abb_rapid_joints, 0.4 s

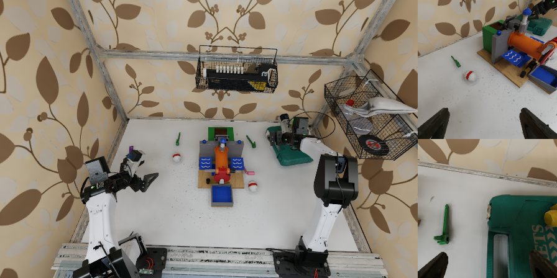R joints -2 117 85 -12 -13 -10, 551 -293 103, 70 20 -68, 24 -97 -4, 93. L joints 27 56 42 -36 56 46, 272 289 208, 70 -56 -43, -63 -77 -2, 85. Camera -128 51 879, 64 1 -77, 3 -100 1
T_ROB_R: MoveAbsJ [-2.3,116.7,85.0,-12.3,-13.5,-10.5], vmax, fine, tool0;
T_ROB_R: g_MoveTo 93.5;
T_ROB_L: MoveAbsJ [27.0,56.2,42.2,-36.0,56.2,46.3], vmax, fine, tool0;
T_ROB_L: g_MoveTo 85.2;

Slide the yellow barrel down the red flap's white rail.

T_ROB_R: MoveAbsJ [-8.9,122.8,85.3,5.9,-10.1,-6.4], vmax, fine, tool0;
T_ROB_R: g_MoveTo 94.0;
T_ROB_L: MoveAbsJ [27.8,57.3,43.8,-37.3,58.3,46.5], vmax, fine, tool0;
T_ROB_L: g_MoveTo 86.1;
